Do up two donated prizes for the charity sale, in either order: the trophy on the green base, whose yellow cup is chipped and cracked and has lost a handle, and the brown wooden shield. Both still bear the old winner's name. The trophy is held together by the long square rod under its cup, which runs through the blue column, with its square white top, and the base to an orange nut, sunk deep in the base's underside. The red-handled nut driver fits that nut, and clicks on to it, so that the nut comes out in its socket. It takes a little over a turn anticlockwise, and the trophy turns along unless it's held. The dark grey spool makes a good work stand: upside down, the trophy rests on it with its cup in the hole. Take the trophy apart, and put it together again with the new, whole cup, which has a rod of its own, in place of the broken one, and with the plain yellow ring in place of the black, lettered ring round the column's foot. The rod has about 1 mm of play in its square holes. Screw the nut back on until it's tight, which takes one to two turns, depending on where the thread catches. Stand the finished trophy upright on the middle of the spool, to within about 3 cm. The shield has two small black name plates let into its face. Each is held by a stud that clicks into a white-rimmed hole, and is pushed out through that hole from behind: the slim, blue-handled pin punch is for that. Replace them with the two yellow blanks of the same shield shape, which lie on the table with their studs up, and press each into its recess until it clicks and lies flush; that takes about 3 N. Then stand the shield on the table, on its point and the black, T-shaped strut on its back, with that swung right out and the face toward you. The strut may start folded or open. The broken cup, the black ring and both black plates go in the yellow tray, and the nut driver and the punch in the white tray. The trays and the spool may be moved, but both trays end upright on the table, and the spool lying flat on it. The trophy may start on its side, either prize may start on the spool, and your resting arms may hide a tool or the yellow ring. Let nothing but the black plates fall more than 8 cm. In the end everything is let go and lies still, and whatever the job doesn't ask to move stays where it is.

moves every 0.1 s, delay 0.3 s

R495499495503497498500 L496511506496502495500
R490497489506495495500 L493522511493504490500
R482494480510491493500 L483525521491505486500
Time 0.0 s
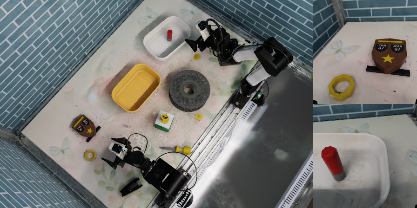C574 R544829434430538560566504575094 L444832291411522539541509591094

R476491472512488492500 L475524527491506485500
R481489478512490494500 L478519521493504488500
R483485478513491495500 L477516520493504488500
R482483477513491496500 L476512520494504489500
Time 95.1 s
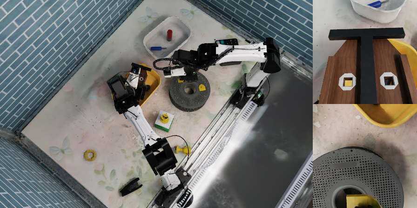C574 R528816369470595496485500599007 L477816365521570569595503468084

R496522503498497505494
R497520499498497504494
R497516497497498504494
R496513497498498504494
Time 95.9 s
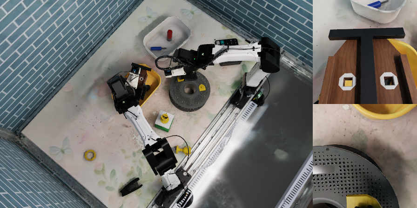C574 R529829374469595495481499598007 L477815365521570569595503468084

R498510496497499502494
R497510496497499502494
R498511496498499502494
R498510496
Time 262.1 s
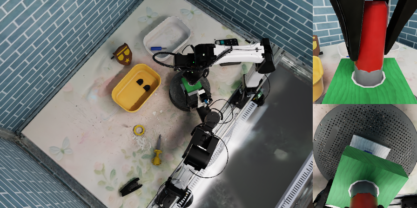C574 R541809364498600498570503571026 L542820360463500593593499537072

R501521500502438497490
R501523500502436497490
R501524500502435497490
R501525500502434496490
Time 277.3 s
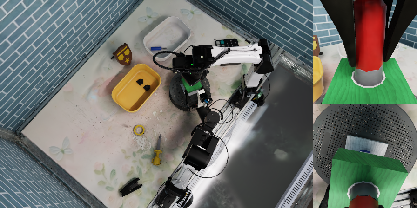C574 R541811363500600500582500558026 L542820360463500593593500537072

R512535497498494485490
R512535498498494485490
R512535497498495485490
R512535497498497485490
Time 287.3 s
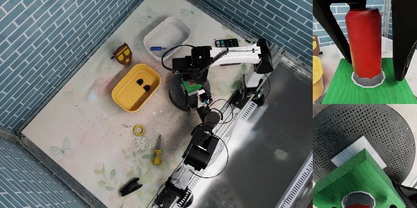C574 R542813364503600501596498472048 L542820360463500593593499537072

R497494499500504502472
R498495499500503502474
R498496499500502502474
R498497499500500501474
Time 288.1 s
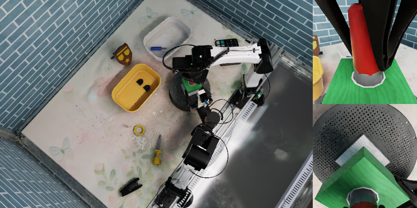C574 R541811365501600501595500467028 L542820360463500593593499537072

R499500499499421500490
R499500498499418500490
R500500498499417499490
R501500498499416499490
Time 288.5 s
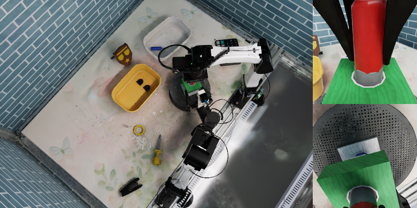C574 R541811364500600501596499529028 L542820360463500593593499537072

R501500499499416499490
R502500499500415498490
R502500499500415498490
R502500499500415498490
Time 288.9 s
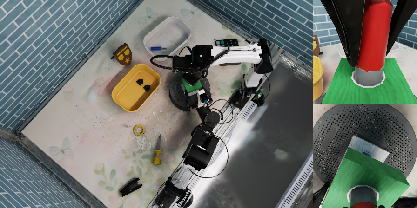C574 R541811364500600500549500587028 L542820360463500593593499537072

R503500500500415498490
R503500500500415498490
R503501501501415498490
R503501501501416498490
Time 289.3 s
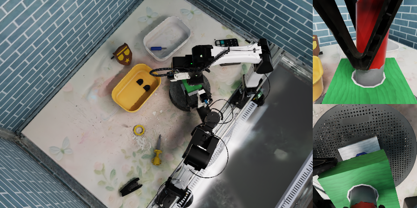C574 R541810363500600500482500598028 L542820360463500593593499537072

R503501502501438499490
R503501503502461499490
R502501503502479499490
R502501503502488499490
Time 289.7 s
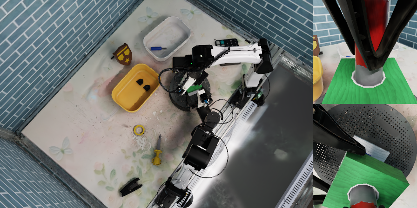C574 R542810363501600499419501558028 L542820360463500593593499537072

R502501503502493499490
R502501503502495499490
R502501503501497499490
R502501503
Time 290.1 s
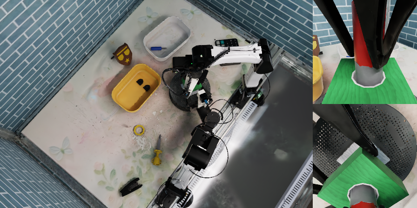C574 R542810363501600499408501538028 L542820360463500593593499537072

R502501503
R502501502
R502501502
R502501502
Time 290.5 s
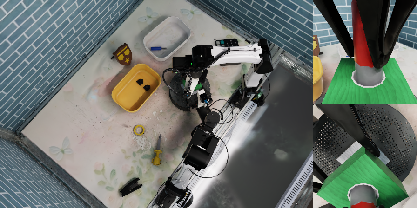C574 R542810363501600500406501534028 L542820360463500593593499537072

R502501502
R502501502
R502501501
R502501501
R502501501
R502501501
R502501501
R502501501
R502501501
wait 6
R501501501
R501503501
R501504500
R501504500
R500504500
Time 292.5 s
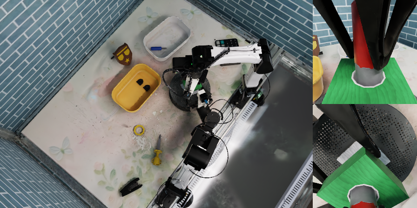C574 R542811363501600500406501534028 L542820360463500593593499537072

R500504500
R500504500
R500504500
R500504500
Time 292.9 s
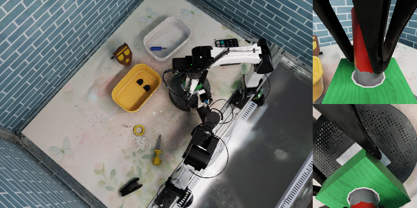C574 R542812363501600500406501534028 L542820360463500593593499537072

R500504500
R500504500
R500504500
R500504500
R500504500
R500504500
R500504500
R500504500
R500504500
R499502499500500500490
R498499498499501501490
R497499498
R498500498
R498500498499500501526
R498500498499500501526
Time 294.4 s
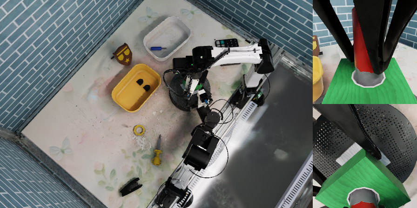C574 R542812363501600500406501534027 L542820360463500593593499537072

R497499498499500501522
R492497493496500504500
R490497492495500505500
R490497492495500504500
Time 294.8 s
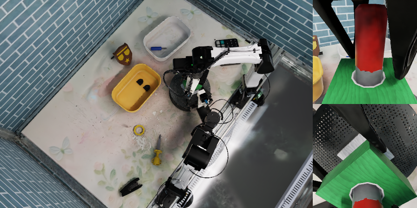C574 R544812365504600504406502535052 L542820360463500593593499537072

R491497493495500504500
R492497495497500504500
R497488497498500501500
R503480499499500499500
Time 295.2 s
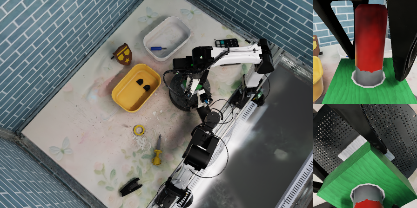C574 R543812364503600502406502535052 L542820360463500593593499537072

R502469498499499503500
R501466498499498506500
R503467500496497512500
R504466501494496518500
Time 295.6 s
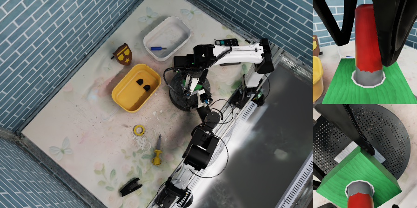C574 R541806363496600500406497535052 L542820360463500593593499537072

R514474507491495521500
R519485510490493522500
R523500511491493521500
R520507509492492522500
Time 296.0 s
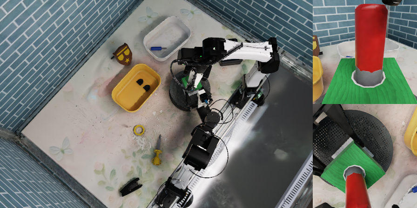C574 R542795364480598494408483535052 L542820360463500593593499537072

R517513506494491523500
R514515505496490524500
R510517502499489526500
R506518500501489527500
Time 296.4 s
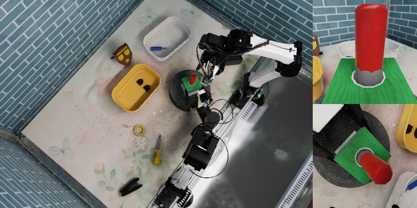C574 R554796369461591485412469537052 L542820360463500593593499537072

R502519499503488527500
R499519499504489527500
R496517499506489524500
R495514499507490522500
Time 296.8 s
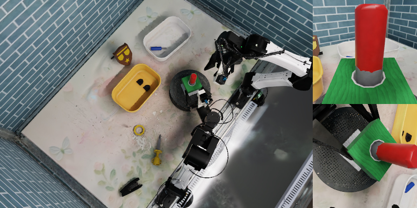C574 R561803370445581482419453534052 L542820360463500593593499537072

R493510500507491519500 L500493500
R494508500507492517500 L501486500
R494505500506493513500 L500479500
R494503500505494510500 L500474500
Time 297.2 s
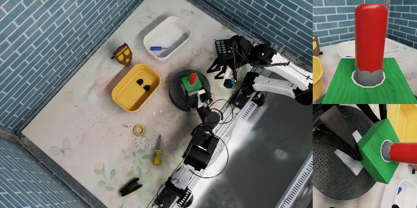C574 R563810370430569482429435528052 L542820360463500593593499537072

R494501500503496507500 L500473500503500498490
R494501500502497505500 L501470500505500497490
R495501500501498503500 L501467501507500496490
R496501501501498503500 L500464501507500496490
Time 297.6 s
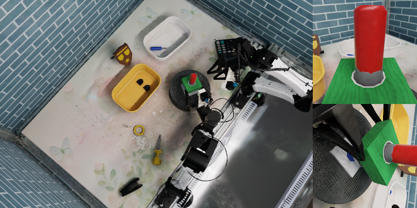C574 R563812370423561482436426521052 L542819360463504593593504537072

R496502501 L500462502508500496490
R496502500 L501462502510500495490
R497502500 L502460503511500494490
R498500500 L502457503512500494490
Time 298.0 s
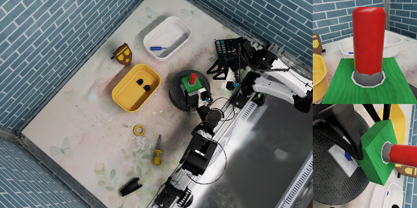C574 R562812370422560481437425520052 L542819359463507593593507536072

L502456503512500494490
L502456503512500494490
L502456504513500493490
L502456504513500493490
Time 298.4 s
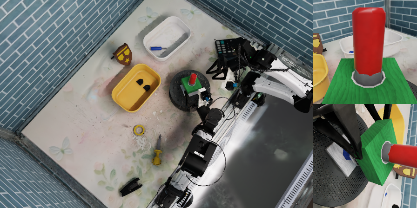C574 R561812370421559481438424519052 L542819359463509592593508536072

L502456504514500493490
L503456504514500493490
L503456505514500493490
L503457505514500493490
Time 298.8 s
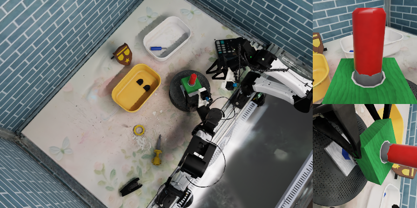C574 R561812370421559481438424519052 L542819359463510592593509536072

L502460505514500493490
L502470503512500494490
L501483501508500496490
L501493500504500498490
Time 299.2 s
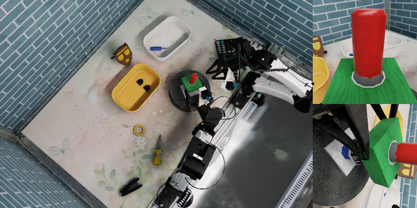C574 R561812370421559481438424519052 L542812360463506593593505537072

L501497501
hold
hold
L501502501
